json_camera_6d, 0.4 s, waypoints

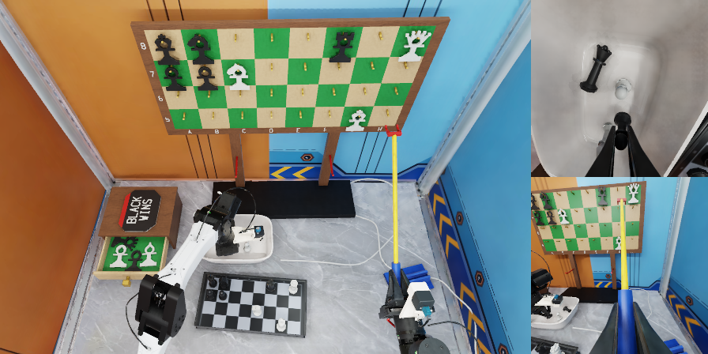R 297 221 822, -6 -87 49, 100 -4 4, 18. L -108 217 1157, 13 43 89, 16 88 -44, 16. Camera 1129, -1 -57 -82
{"right": {"position": [0.297, 0.221, 0.822], "rotation": [0.014, -0.489, -0.872, 0.998, -0.043, 0.040], "gripper": 0.018}, "left": {"position": [-0.108, 0.217, 1.157], "rotation": [0.978, -0.205, -0.048, 0.163, 0.881, -0.445], "gripper": 0.016}}

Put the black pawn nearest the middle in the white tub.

{"right": {"position": [0.297, 0.222, 0.822], "rotation": [0.014, -0.491, -0.871, 0.998, -0.043, 0.040], "gripper": 0.000}, "left": {"position": [-0.111, 0.230, 1.171], "rotation": [0.984, -0.177, -0.031, 0.142, 0.871, -0.470], "gripper": 0.012}}
